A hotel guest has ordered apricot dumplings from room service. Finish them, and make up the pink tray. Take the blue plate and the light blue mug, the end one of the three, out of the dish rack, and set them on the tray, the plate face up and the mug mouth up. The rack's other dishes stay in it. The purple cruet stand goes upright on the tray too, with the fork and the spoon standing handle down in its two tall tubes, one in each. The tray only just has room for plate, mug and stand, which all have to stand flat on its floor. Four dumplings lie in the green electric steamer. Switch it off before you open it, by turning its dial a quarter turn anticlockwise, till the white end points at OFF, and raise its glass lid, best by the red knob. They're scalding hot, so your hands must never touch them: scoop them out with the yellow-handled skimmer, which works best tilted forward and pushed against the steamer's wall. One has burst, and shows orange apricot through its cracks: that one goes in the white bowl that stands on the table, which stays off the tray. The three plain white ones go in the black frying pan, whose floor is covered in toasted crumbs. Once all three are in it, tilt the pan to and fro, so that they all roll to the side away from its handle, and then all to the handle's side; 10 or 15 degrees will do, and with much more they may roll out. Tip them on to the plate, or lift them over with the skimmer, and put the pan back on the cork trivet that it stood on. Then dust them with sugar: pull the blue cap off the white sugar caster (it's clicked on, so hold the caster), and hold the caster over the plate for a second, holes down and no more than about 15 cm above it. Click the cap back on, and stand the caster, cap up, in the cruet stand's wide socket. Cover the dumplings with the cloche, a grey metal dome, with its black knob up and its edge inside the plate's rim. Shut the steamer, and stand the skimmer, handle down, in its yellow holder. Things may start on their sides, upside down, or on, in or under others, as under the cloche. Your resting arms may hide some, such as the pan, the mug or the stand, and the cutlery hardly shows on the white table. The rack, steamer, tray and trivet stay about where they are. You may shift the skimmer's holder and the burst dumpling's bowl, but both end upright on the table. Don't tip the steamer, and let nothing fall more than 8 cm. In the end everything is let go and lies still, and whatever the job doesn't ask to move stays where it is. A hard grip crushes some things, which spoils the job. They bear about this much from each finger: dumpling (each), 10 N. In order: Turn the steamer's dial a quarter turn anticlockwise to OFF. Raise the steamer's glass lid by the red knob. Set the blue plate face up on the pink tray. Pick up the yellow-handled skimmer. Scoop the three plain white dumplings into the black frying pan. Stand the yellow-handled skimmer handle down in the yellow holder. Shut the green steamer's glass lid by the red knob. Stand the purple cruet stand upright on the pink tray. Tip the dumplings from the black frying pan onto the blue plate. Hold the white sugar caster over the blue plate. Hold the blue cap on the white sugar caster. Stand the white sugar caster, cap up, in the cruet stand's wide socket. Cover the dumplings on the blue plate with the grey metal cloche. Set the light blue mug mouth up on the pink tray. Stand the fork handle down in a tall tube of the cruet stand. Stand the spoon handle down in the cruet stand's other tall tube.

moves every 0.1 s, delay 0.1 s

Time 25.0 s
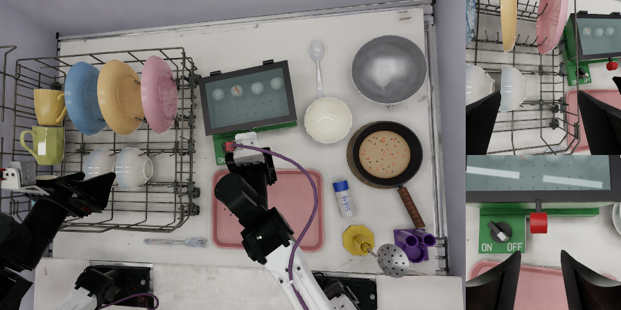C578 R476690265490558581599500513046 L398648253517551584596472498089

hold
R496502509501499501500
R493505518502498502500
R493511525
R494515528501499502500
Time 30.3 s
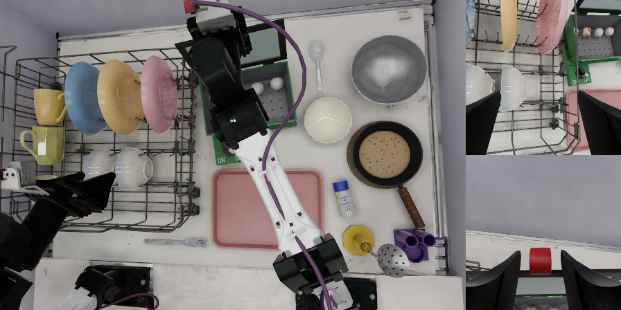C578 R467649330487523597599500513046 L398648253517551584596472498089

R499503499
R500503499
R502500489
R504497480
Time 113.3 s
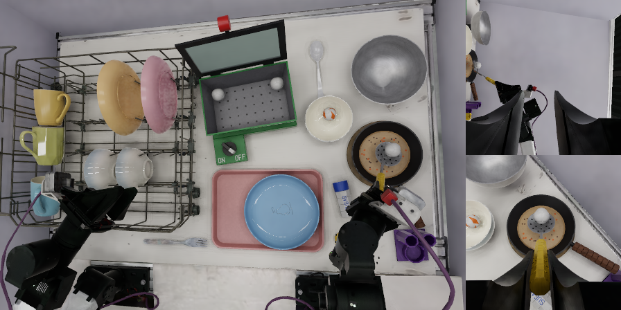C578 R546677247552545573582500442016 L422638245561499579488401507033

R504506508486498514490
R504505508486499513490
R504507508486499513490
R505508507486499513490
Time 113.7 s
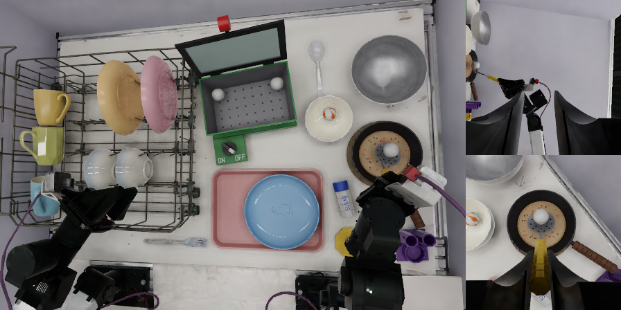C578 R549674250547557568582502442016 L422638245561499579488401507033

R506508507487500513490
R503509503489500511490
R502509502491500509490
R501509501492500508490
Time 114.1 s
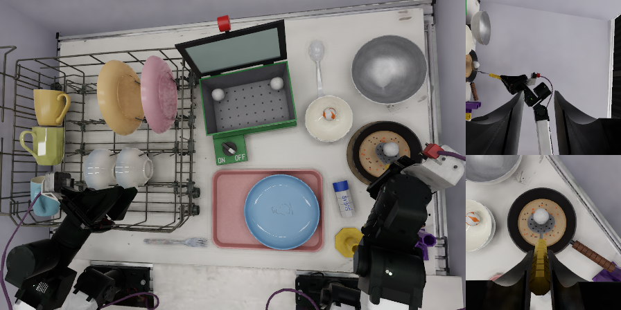C578 R551673253542565563581504442016 L422638245561499579488401507033

R504508502493501507490
R505507503494501507490
R504508503494501506490
R504508502494501506490
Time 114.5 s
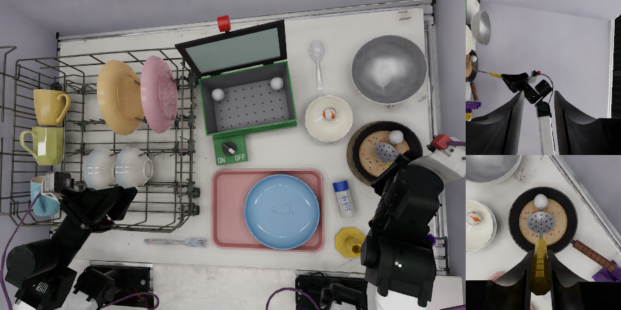C578 R553672255541568561581505441016 L422638245561499579488401507033

R504508503494501505490
R503509501495501505490
R502510499495501504490
R500511497495501504490
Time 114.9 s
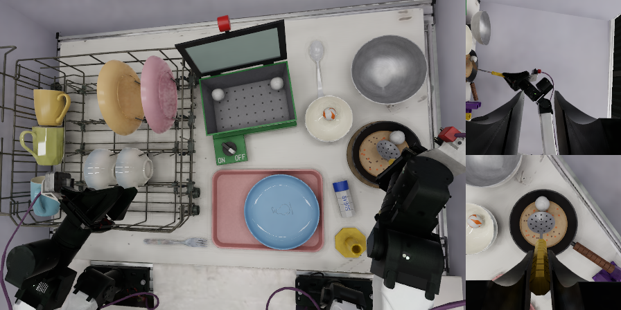C578 R554672257540570560580505441016 L422638245561499579488401507033

R500511497496501504490
R500510497496501504490
R500510497496501504490
R500509497496501503490
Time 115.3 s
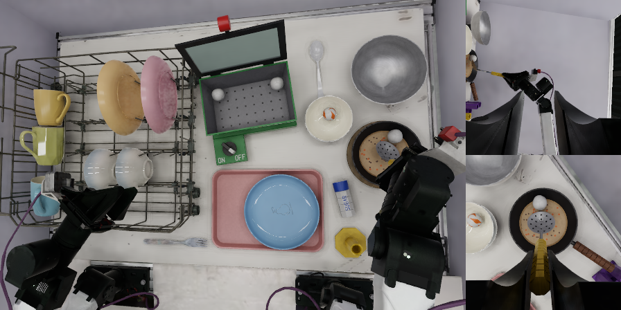C578 R554673256539571558580505440016 L422638245561499579488401507033

R499506498498500502490
R499502499
hold
R501501498500501501490
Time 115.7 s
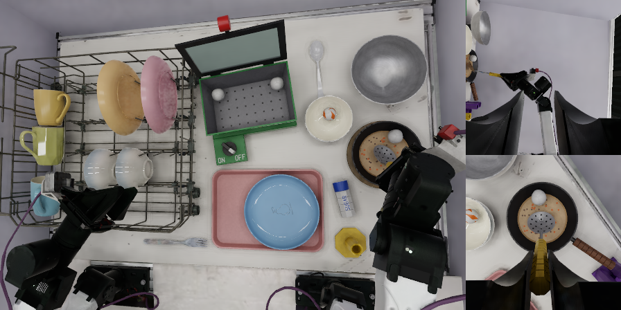C578 R554674256538573557580505440016 L422638245561499579488401507033

R501502497499502500490
R499496493
R497491490499502498490
R495479488502502496490
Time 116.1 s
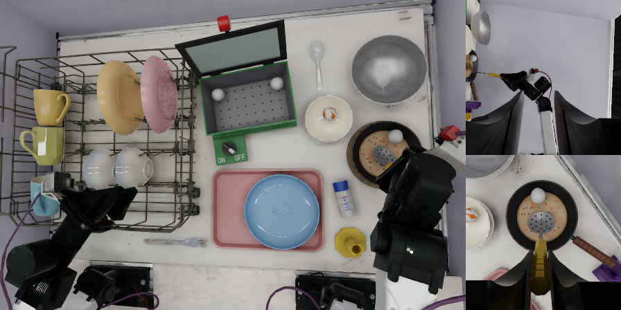C578 R554675255537575555579505439016 L422638245561499579488401507033

R494467487505503494490
R486460493509500493490
R479458499510498492490
R471470507509495492490
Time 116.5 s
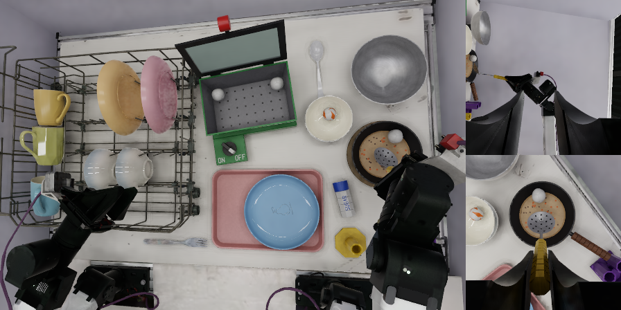C578 R550665253540569561580506441016 L422638245561499579488401507033

R465480511506493493490
R463487514506492493490
R475489511505495494490
R476487514506496494490
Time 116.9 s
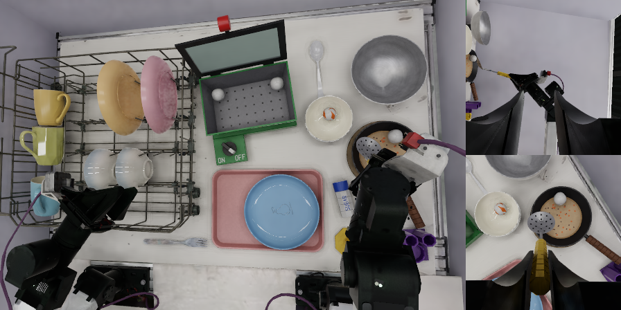C578 R537661256535565568587504451016 L422638245561499579488401507033

R474484518508495493490
R465482523509493493490
R472485520509494494490
R474485519509495494490
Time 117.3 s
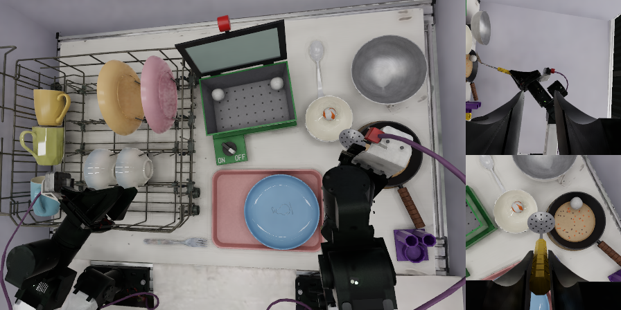C578 R526659261530561573592502460016 L422638245561499579488401507033

R473484519509495494490
R464483522509492494490
R470484520508493495490
R470484519508493495490
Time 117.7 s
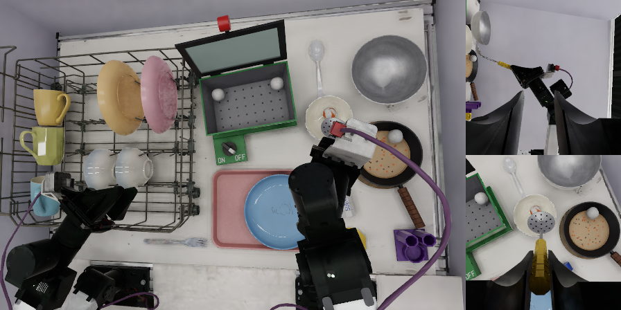C578 R516657265525557579595501469016 L422638245561499579488401507033

R469483519509493494490
R462482522509490493490
R469485518508492494490
R470484519509493494490
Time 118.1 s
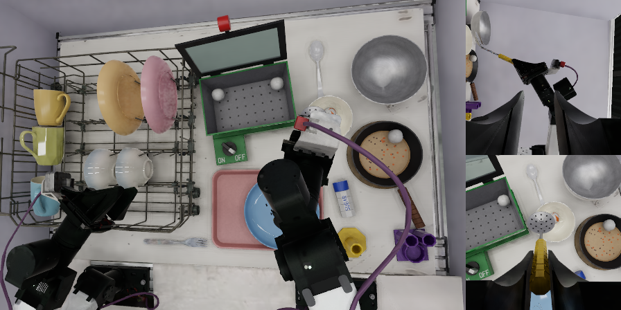C578 R507655269519553582597500477016 L422638245561499579488401507033

R468483518510493494490
R460480521511491494490
R467483517509493495490
R467485515509494496490
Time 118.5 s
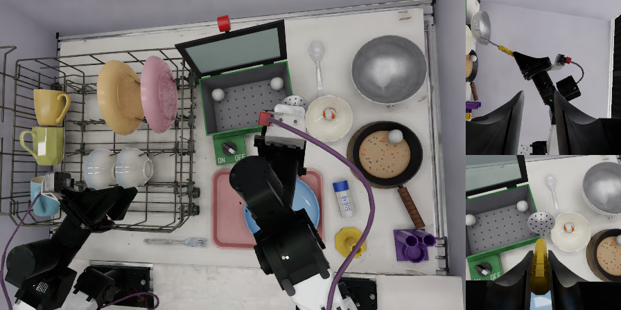C578 R496653274513549586599498487016 L422638245561499579488401507033

R466486513510494496490
R459487512511493496490
R454492508510492496490
R454497504510492497490
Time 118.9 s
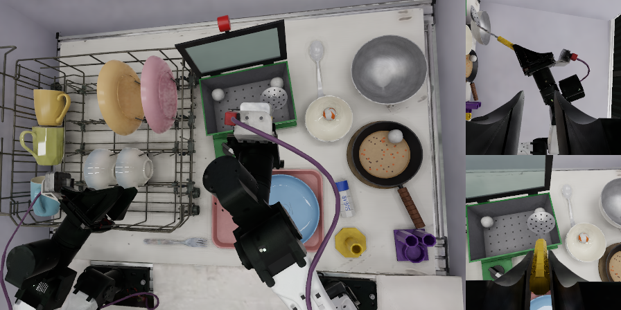C578 R483652277505544590600495497016 L422638245561499579488401507033

R455499501509492497490
R470498501508495498490
R472507497506496497490
R472515493504496496490
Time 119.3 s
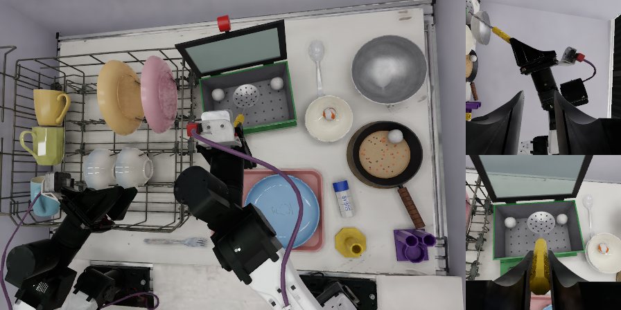C578 R471652277497539592600495505016 L422638245561499579488401507033

R465523489503494494490
R469525489502494494490
R473530493497495491490
R477533496493496489490
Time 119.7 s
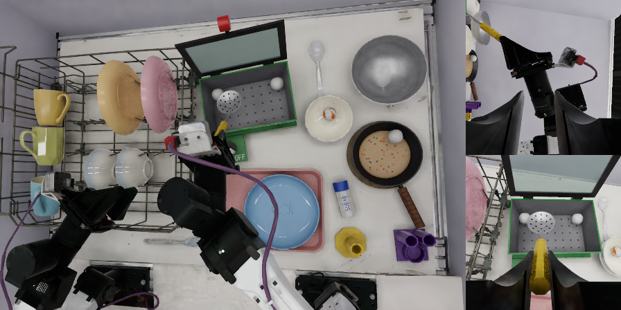C578 R461658273491539592599492513016 L422638245561499579488401507033

R482527498494498490490
R481518505493498491490
R482509511493500492490
R485501512495500495490
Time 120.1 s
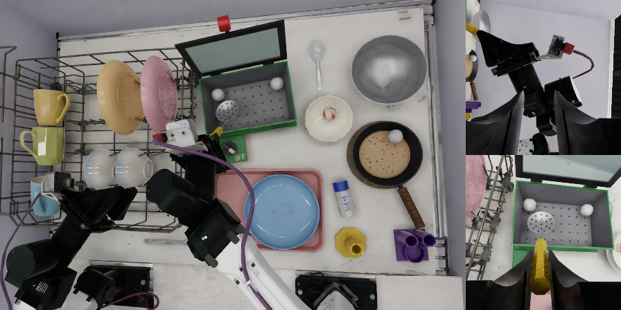C578 R454665275493547588598485516016 L422638245561499579488401507033

R488508511495500495490
R494516506495500495490
R493514506496500497490
R495515504497501498490
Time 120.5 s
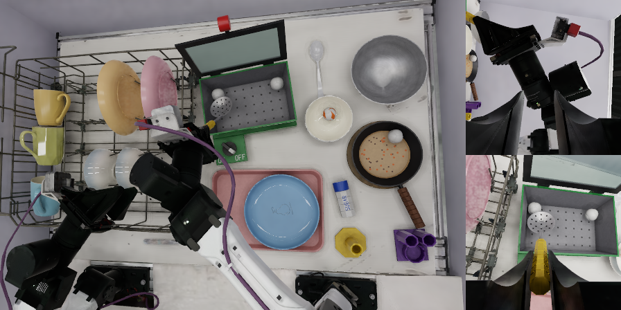C578 R450668279494551586597482518016 L422638245561499579488401507033

R499513501
R501510500
R502510499500501499490
R502513499
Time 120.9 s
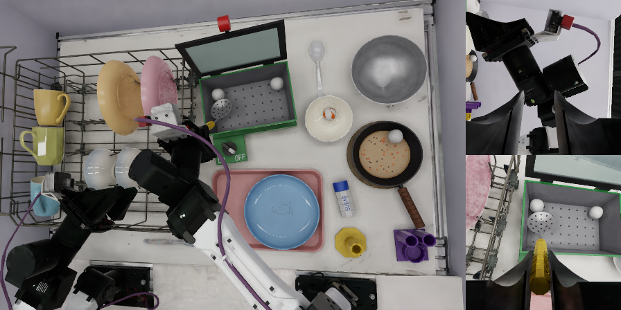C578 R449670279494553585597482518016 L422638245561499579488401507033

R502516499
R503517499499500498490
R502515499
R502511500
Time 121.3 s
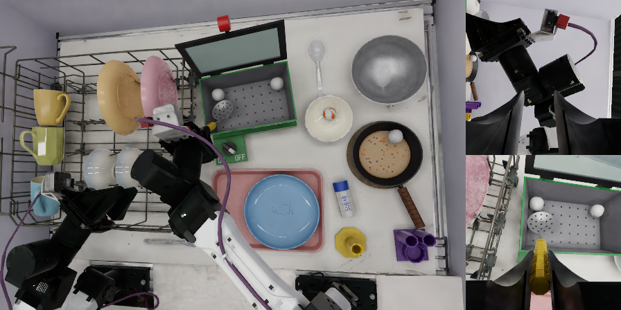C578 R450672279495554584597482518016 L422638245561499579488401507033

R502510500
R502510500
R502510499
R502510499
R502509499
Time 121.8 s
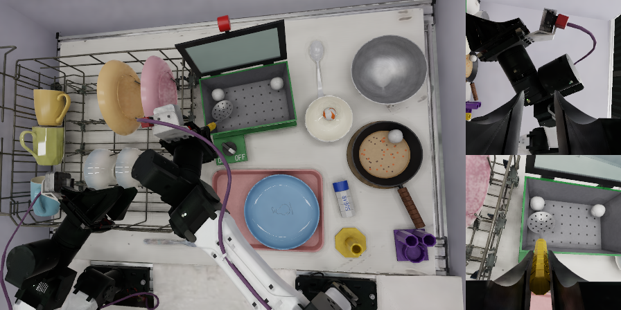C578 R450673279494554584597482518016 L422638245561499579488401507033

R501505500
hold
hold
hold
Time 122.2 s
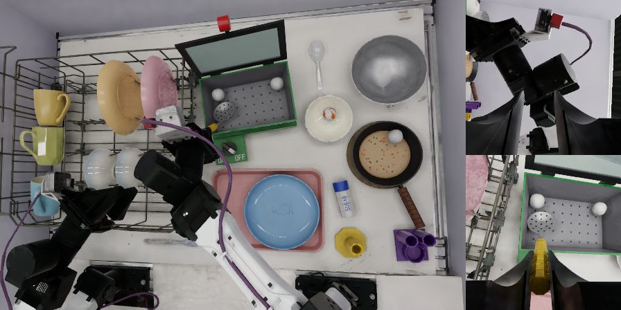C578 R450674279494554584597482518016 L422638245561499579488401507033

hold
hold
hold
hold
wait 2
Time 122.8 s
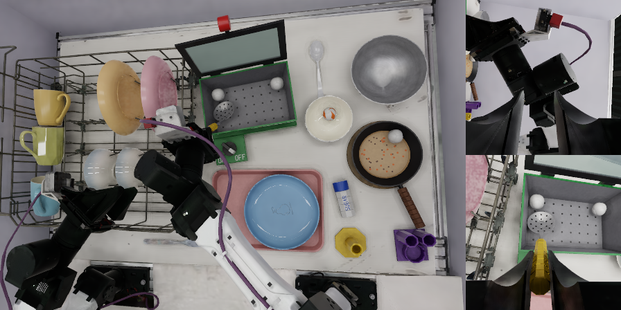C578 R450674279495554584597481518016 L422638245561499579488401507033

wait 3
R501502499499500502490
R501504499499501504490
R502506501498501504490
R503503505498501505490
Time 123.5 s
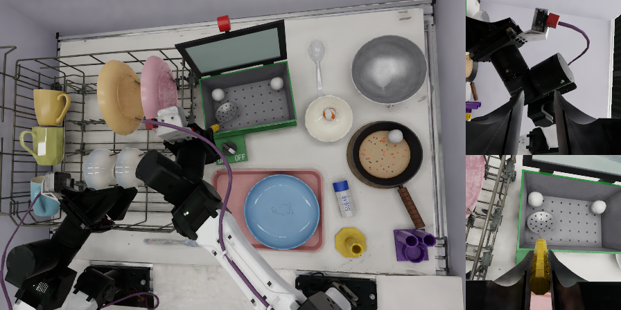C578 R451677278496555584596480517016 L422638245561499579488401507033

R501499511499501505490
R498499515499500505490
R494499517499499505490
R491498517499498504490
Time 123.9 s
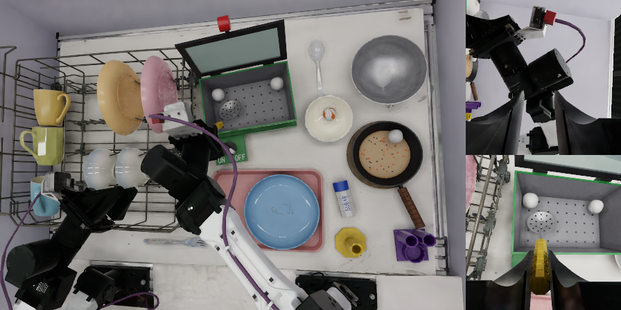C578 R453677282498554584597482515016 L422638245561499579488401507033

R491498516499498504490
R491498515499498503490
R492498514498497503490
R492498515498497502490
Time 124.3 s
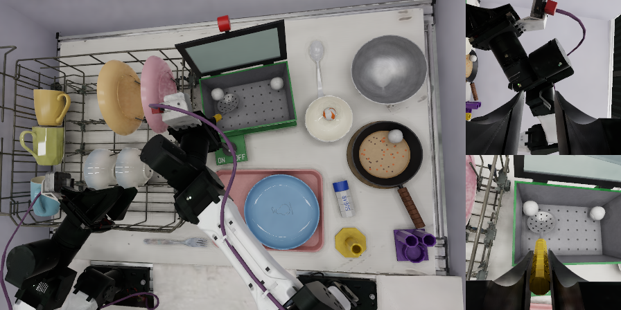C578 R452677286498554584598483514016 L422638245561499579488401507033

R493498513498497502490
R494498512498498502490
R495498507498498502490
R496498504498497502490
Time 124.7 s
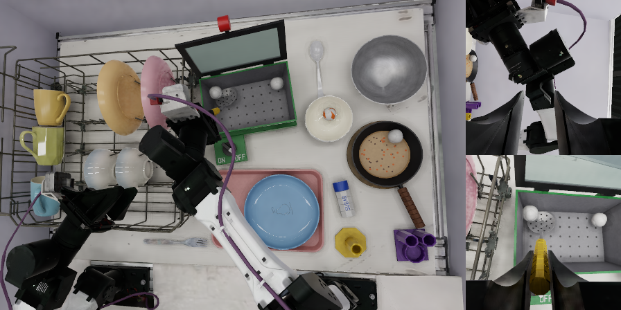C578 R451677290498554584598483513016 L422638245561499579488401507033

R496498502499497502490
R496498502499497502490
R494491505505498506490
R493484507511498510490
